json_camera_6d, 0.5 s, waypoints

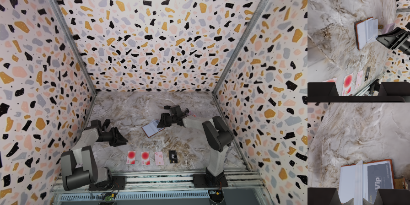R 39 183 948, -76 17 62, 64 8 76, 16. L -177 252 794, 76 16 62, 54 -70 -48, 22. Camera 883, 3 -66 -75
{"right": {"position": [0.039, 0.183, 0.948], "rotation": [-0.084, -0.982, 0.169, 0.640, 0.077, 0.764], "gripper": 0.016}, "left": {"position": [-0.177, 0.252, 0.794], "rotation": [-0.359, -0.700, 0.617, 0.535, -0.696, -0.478], "gripper": 0.022}}

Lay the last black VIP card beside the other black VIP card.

{"right": {"position": [-0.003, 0.192, 0.915], "rotation": [-0.124, -0.985, 0.121, 0.682, 0.004, 0.731], "gripper": 0.015}, "left": {"position": [-0.177, 0.252, 0.794], "rotation": [-0.359, -0.700, 0.618, 0.535, -0.697, -0.478], "gripper": 0.022}}
